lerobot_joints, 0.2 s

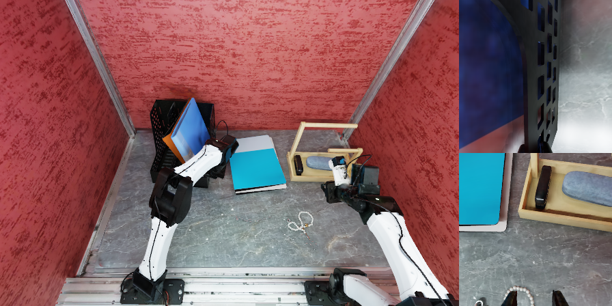R joints -4 61 51 -38 -10 -9, 308 -299 196, 67 12 -73, 16 -99 -1, 27. L joints -28 128 109 -67 -24 -21, 429 148 82, 25 32 -91, -8 -93 -35, 10. Camera -110 66 895, 63 -1 -78, 0 -100 2
{"right_j1.pos": -3.6, "right_j2.pos": 60.7, "right_j3.pos": 50.9, "right_j4.pos": -37.6, "right_j5.pos": -10.0, "right_j6.pos": -9.5, "right_grip.pos": 29, "left_j1.pos": -27.9, "left_j2.pos": 128.0, "left_j3.pos": 109.5, "left_j4.pos": -67.2, "left_j5.pos": -23.7, "left_j6.pos": -20.9, "left_grip.pos": 10}

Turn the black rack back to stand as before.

{"right_j1.pos": -3.6, "right_j2.pos": 60.7, "right_j3.pos": 50.9, "right_j4.pos": -37.6, "right_j5.pos": -10.0, "right_j6.pos": -9.5, "right_grip.pos": 28, "left_j1.pos": -27.1, "left_j2.pos": 122.2, "left_j3.pos": 102.9, "left_j4.pos": -62.2, "left_j5.pos": -22.9, "left_j6.pos": -11.3, "left_grip.pos": 3}
